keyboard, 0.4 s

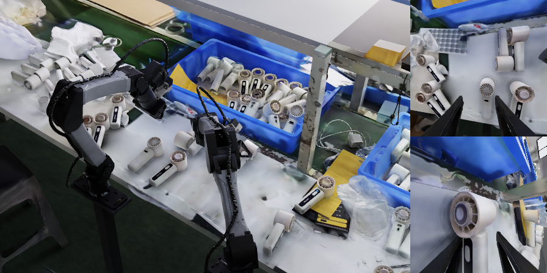R 137 1275 1413, 80 59 14, 57 -65 -50, 57. L -177 1137 1492, 15 87 47, 79 18 -59, 54. Camera 1313, 0 64 77, 100 0 0

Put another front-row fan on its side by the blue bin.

R> a10 r18 w4 L> d18 f4 s18 i2 e7
